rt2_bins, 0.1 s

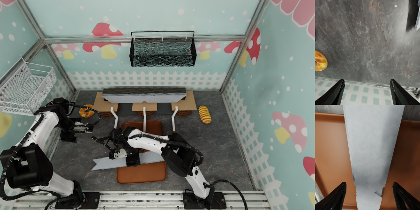R 197 48 50, 1 -1 -100, 99 16 0, 78. L 299 362 128, 14 1 -99, -99 0 -14, 78. Camera -119 -75 894, 63 0 -78, 0 -100 0

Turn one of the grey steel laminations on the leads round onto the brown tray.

0 128 128 128 128 128 128 41 128 128 128 128 128 128 41
